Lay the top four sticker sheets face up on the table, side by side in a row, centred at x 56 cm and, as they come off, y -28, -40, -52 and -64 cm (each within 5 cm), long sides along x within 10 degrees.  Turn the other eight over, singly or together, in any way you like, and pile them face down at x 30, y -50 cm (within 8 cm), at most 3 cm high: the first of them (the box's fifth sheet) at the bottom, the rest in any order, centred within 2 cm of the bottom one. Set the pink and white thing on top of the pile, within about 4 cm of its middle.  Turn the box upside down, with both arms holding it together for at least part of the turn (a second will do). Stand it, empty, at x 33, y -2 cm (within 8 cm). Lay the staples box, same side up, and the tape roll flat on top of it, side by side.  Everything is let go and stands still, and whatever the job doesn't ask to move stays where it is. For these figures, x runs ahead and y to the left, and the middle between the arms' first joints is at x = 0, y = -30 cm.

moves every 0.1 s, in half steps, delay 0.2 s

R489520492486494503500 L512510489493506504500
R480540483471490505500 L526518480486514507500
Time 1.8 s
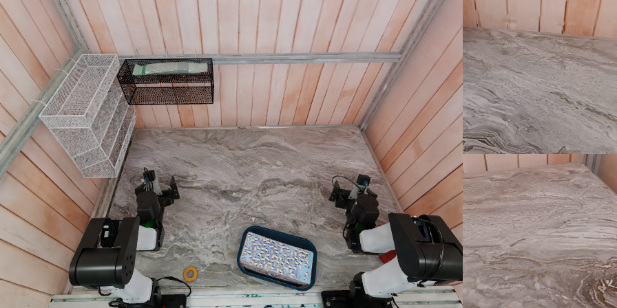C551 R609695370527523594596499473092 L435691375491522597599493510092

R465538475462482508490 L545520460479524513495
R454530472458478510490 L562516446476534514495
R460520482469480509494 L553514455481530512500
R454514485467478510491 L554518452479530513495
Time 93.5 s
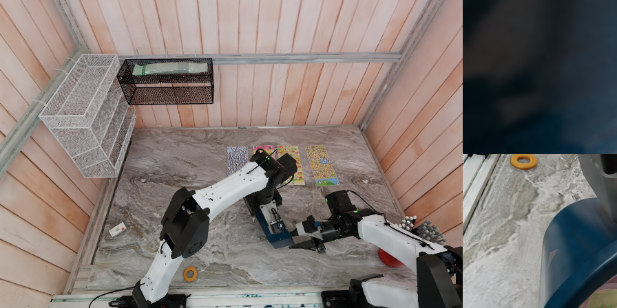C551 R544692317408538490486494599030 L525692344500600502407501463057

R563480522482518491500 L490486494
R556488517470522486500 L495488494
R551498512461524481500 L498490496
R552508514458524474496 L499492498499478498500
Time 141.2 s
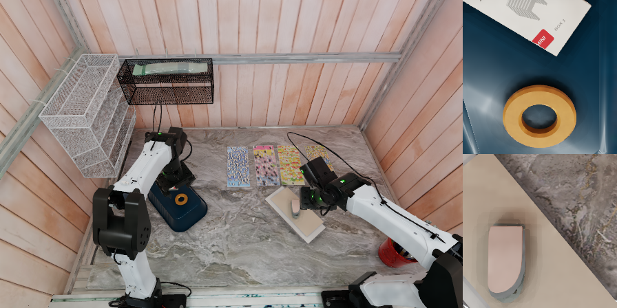C551 R566687349505591541600498493051 L455690359501600500580499560066

L502494495
L502494495
L503496496
hold
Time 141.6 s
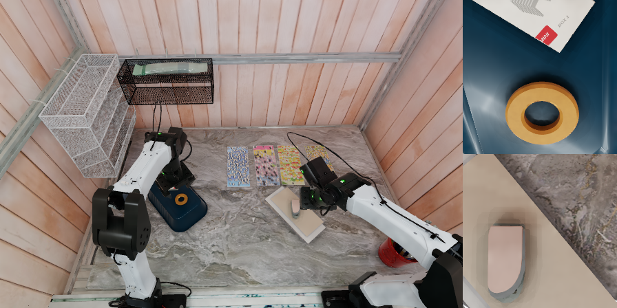C551 R566687349505591541600498493051 L455689359501600500580500560066

hold
L502504499
L501504497
hold
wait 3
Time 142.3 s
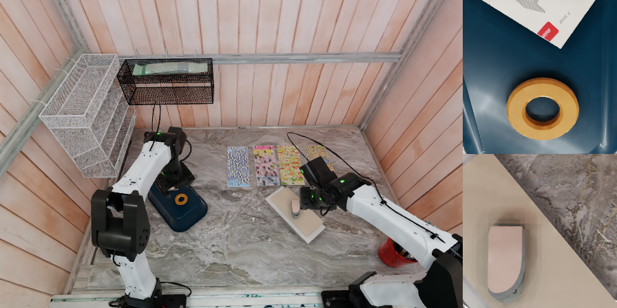C551 R566687349505591541600498493051 L455689358501600500579499561066

hold
hold
hold
hold
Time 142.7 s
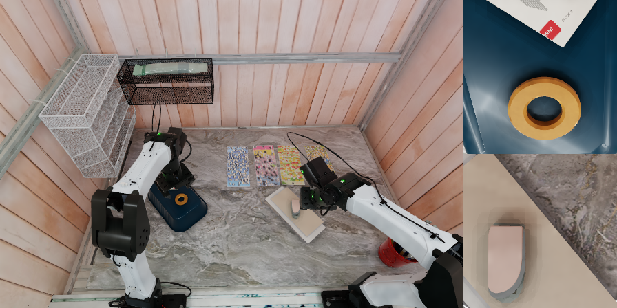C551 R566687349505591541600498493051 L455689358501600500579500561066

hold
hold
hold
hold
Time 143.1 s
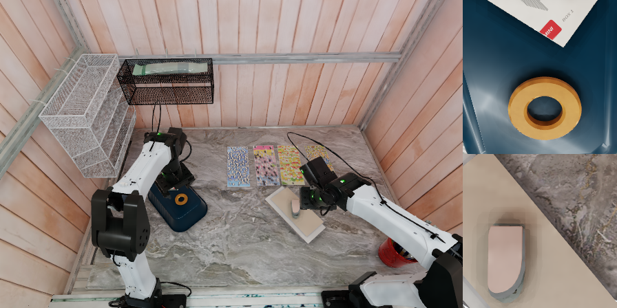C551 R566687349505591541600498493051 L455689358501600500579500561066

hold
hold
hold
hold
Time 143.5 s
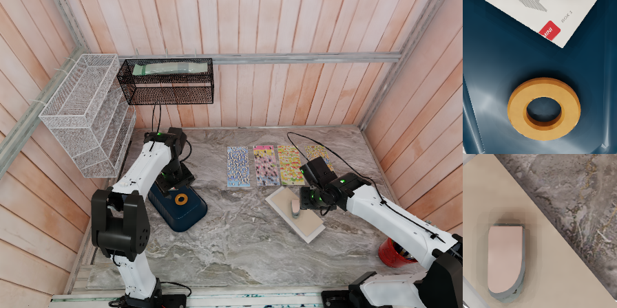C551 R566687349505591541600498493051 L455689358501600500579499561066

done
